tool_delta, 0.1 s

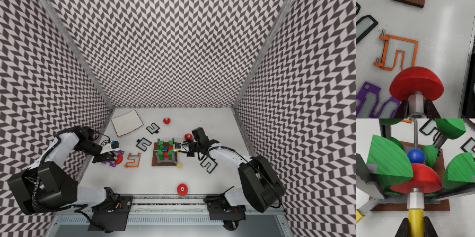R 4 698 315, -73 66 16, -1 -25 97, 15. L -375 655 249, 48 88 -5, 20 -16 -97, 19. Camera 799, -1 77 63, 100 1 0

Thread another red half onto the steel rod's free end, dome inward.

R500500500500500500485 L556490509496533510486
